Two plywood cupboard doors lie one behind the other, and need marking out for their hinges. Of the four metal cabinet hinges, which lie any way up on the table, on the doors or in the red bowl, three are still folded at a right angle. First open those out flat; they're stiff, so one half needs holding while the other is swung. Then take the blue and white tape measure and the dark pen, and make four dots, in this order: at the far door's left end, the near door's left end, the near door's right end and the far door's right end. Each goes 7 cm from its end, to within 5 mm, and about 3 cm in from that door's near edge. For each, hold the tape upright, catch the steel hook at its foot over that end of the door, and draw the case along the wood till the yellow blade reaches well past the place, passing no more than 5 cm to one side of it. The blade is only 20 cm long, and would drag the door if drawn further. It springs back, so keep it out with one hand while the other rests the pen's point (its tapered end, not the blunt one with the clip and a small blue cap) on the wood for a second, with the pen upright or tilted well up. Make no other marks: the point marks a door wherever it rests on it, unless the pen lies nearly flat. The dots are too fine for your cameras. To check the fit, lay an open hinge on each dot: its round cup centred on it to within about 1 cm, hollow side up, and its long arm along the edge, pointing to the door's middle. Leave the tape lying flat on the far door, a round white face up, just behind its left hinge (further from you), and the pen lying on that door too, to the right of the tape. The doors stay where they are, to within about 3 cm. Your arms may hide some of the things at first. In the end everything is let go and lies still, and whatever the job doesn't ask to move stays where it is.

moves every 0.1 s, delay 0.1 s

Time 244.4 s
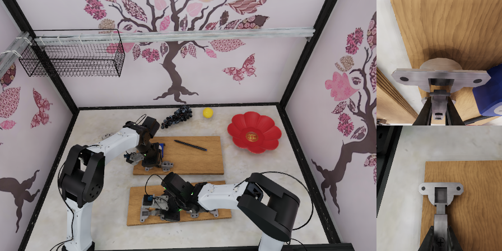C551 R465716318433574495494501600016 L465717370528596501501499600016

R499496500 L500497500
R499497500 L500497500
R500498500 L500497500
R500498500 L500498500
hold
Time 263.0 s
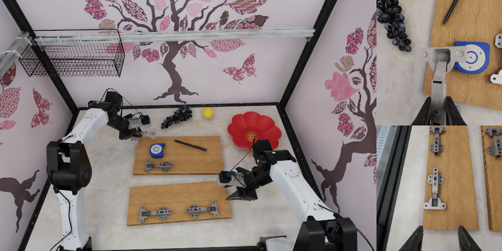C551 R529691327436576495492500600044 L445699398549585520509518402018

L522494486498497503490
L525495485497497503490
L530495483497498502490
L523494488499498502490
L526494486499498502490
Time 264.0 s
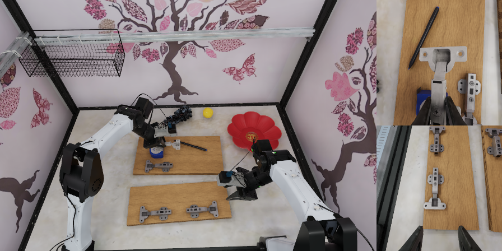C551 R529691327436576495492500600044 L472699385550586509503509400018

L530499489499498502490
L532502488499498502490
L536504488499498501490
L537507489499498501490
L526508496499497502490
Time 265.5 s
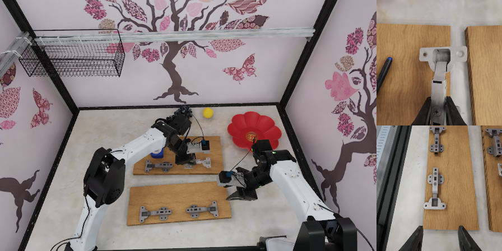C551 R529691327436576495492500600044 L504708369552585498498498400018

L504517507502498502490
L501520507502497503490
L500522506501497503490
L499524505501498504490
L498524505501498504490
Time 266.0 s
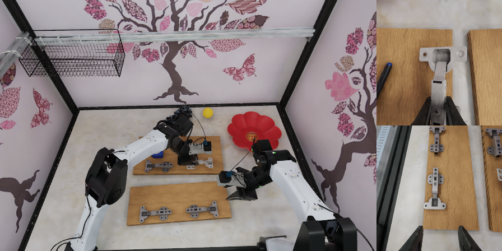C551 R529691327436576495492500600044 L506709369553585499498500400018

L498521505501498504490
L497519504500498504490
L498517505500498504490
L498516504501498504490
L498516504501498504490
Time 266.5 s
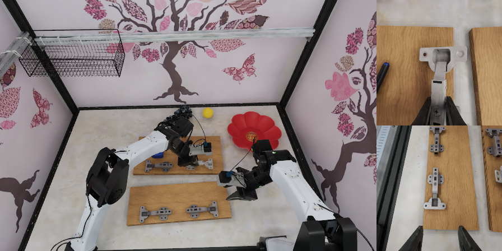C551 R529691327436576495492500600044 L506711369553585499498500400018

L498514505501498504490
L498513504500498503490
L498510502500498503490
L499503502
L500498501
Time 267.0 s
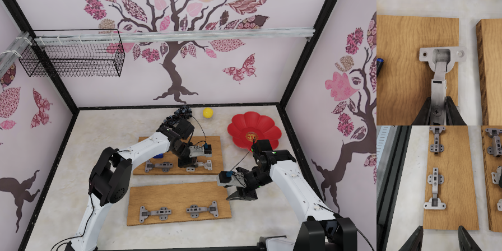C551 R529691327436576495492500600044 L505716370550587500500500400018

L500497500
L500497500
L500497499
L500498499
L500498499
L500497499
L500497500
L500497500
L500497500
L500497500
L500497500
L500497500
L500497500
L500497500
L500497500
L501497500
L500498500502501499490
L500498500505501499490
L500498499507501499490
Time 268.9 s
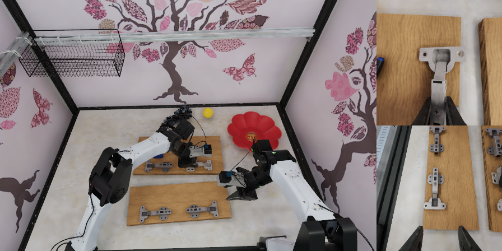C551 R529691327436576495492500600044 L505716370550587501500501400017

L501499501509501499490
L503500503510501499490
L503501505510500499490
L503502506508500499490
L503502507506500499490
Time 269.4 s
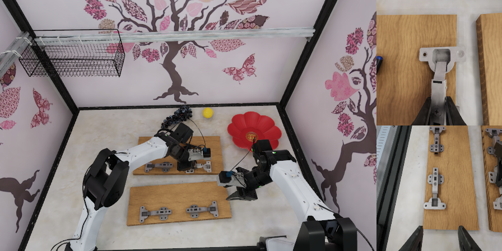C551 R529691327436576495492500600044 L504716369551586506500507400017

L503502507505500500490
L502502506504500500490
L502501505503500501490
L501502504503500501521
L501501504503500501521
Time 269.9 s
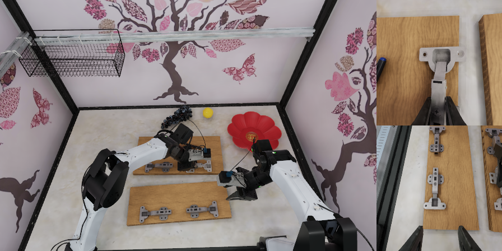C551 R529691327436576495492500600044 L505716369551585509500510401018

L501501504502500500518
L499502502
L498503500
L498503500
L498503499
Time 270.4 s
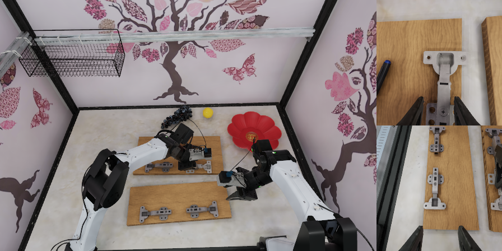C551 R529691327436576495492500600044 L506716370552585511500513401037

L498502499
L496498499
L494493498
L492480496
L489467495
L486454495
L483446498
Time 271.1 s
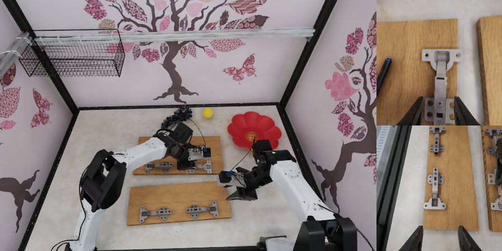C551 R529691327436576495492500600044 L504714369551586510499512401037

L472449500
L460457498
L452473495497500501500
L452486493496501501500
L456498490495502502500
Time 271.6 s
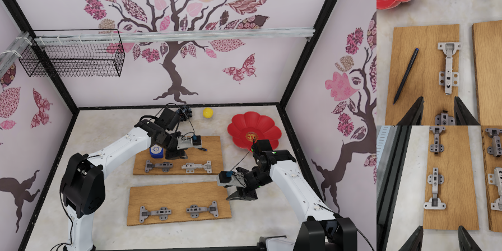C551 R529691327436576495492500600044 L495694371552584515501517401037

L472504490494503501500
L477504491495503500500
L481501491496502499500
L479500491496502499500
L481497493497501498500
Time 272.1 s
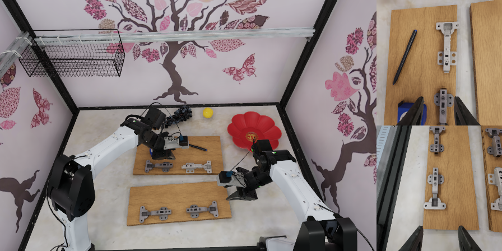C551 R529691327436576495492500600044 L482694370550586513499515401037

L485498493497501498500
L487500492496501498500
L491500493496501498500
L491500493496501499500
L490500493496501499500
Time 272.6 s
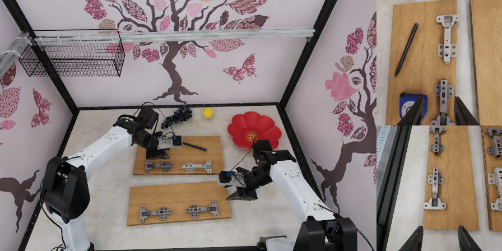C551 R529691327436576495492500600044 L476693370550586514499516401037

L489500493496501499500
L490500493496500498500
L493500493495500498500
L496500492495500498500
L498500493496501498500
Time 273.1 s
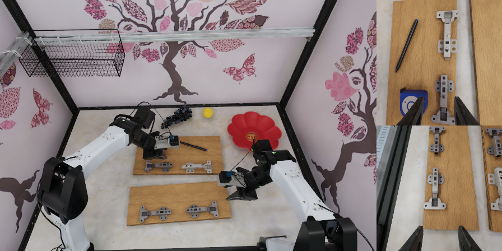C551 R529691327436576495492500600044 L474693370549586514499516401037

L498500494496500498500
L498500494496500498500
L498500494496500499500
L498500495
L499500497
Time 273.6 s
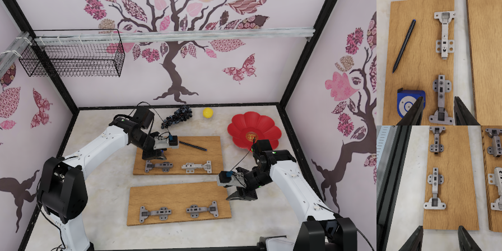C551 R529691327436576495492500600044 L473693368551586511499513401037

hold
hold
hold
hold
hold
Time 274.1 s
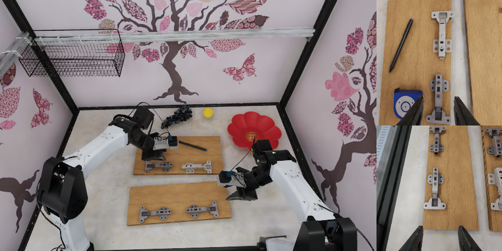C551 R529691327436576495492500600044 L473693367551586509499512401037

hold
hold
hold
hold
hold
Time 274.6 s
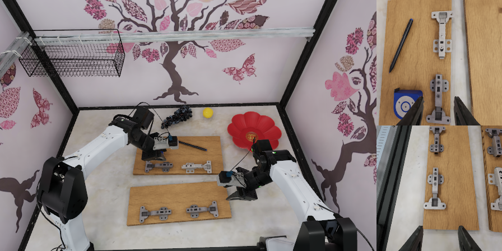C551 R529691327436576495492500600044 L473693367551586509499512401037

hold
hold
hold
hold
hold
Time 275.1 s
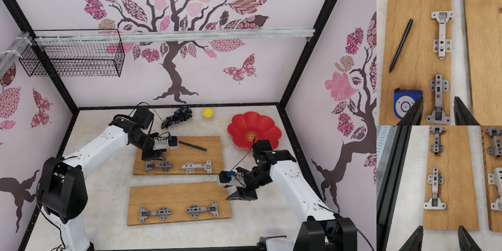C551 R529691327436576495492500600044 L473693367551586509499512401037

done
